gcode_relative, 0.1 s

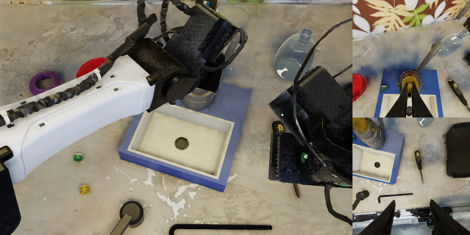R 198 -189 198, 34 -3 -94, -9 -100 0, 65. L 416 -49 165, 67 -23 -70, -31 -95 1, 8. Camera 4 0 696, 48 0 -88, 0 -100 0

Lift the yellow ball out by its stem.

T1 G91 G1 X0.0 Y0.0 Z0.0 A0.0 B0.0 C0.0 S66.3
T2 G91 G1 X0.0 Y0.0 Z0.0 A0.0 B0.0 C0.0 S0.0
